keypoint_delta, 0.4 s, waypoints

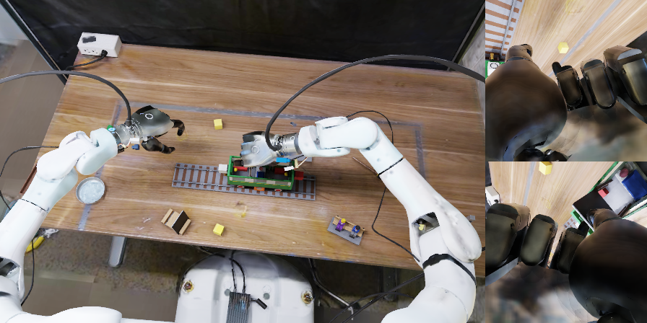R 22 976 472, -15 98 10, 98 16 -11, 2, tips 40 -151 237, 39 -160 236, 32 -137 144, 51 -142 133, 63 -144 118. L -196 975 539, 23 97 10, 34 -17 92, 37, tips -43 142 236, -44 189 236, -17 148 143, 1 156 132, 19 161 122. Camera 1135, 0 90 44, 100 0 0

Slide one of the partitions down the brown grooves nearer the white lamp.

R499501507505501490496499491t500501500i500500500 L500500501502499503499500494t500501500i500499500
